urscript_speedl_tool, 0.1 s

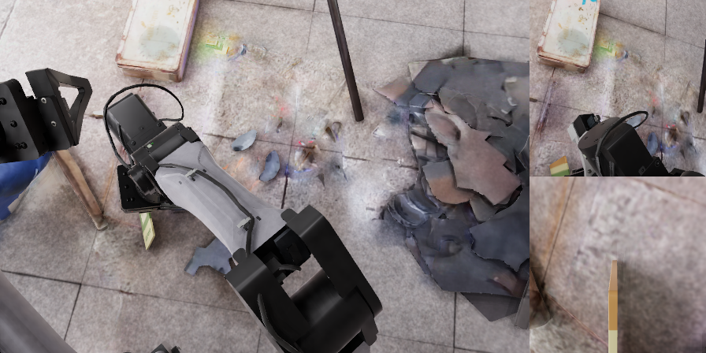R -190 747 246, -39 92 6, 90 36 23, 3. L -215 420 243, 25 63 73, 94 -33 -3, 84. Camera 809, 0 94 35, 100 0 0

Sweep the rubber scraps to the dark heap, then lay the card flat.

speedl(in_tool([0.012, 0.110, -0.024, -0.06, 0.00, 0.09]), a=5) # right
rq_move(255) # right
speedl(in_tool([0.000, 0.000, 0.000, 0.00, 0.00, 0.00]), a=5) # left
rq_move(22) # left
